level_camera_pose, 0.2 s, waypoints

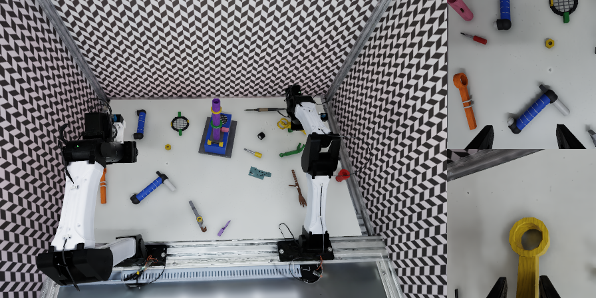R 382 882 632, 48 85 22, -7 29 -95, 31. L -313 699 378, -2 88 47, 100 0 3, 59. Camera 943, 2 87 49, 100 -2 0
R596720408548585522493529405031 L422675344498588547600500503059

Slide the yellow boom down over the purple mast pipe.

R596727408548585520495526404032 L422675344498588547600500503060
